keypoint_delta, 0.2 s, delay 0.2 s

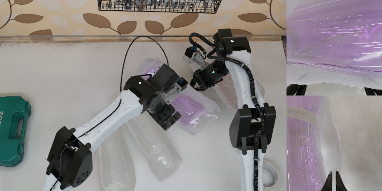R 165 1036 597, -54 84 -6, 67 47 58, 6. L 62 1021 505, 27 93 23, 64 1 -77, 95. Camera 1137, 0 88 48, 100 0 0

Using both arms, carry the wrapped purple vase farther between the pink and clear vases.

R488482488485484485489493488 L506479507517489515517488515
